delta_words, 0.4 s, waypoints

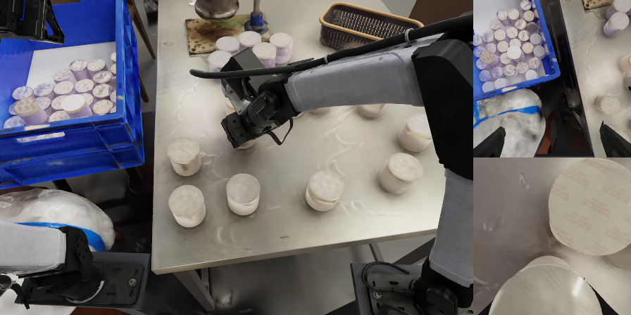R 2 531 427, -24 88 41, 85 -1 52, 65. L -316 251 388, 2 86 51, 100 2 -6, 92. Camera 565, -2 83 55, 100 3 0

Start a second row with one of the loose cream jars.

R left 1 down 5 away 9 cw 1 close 7 L right 0
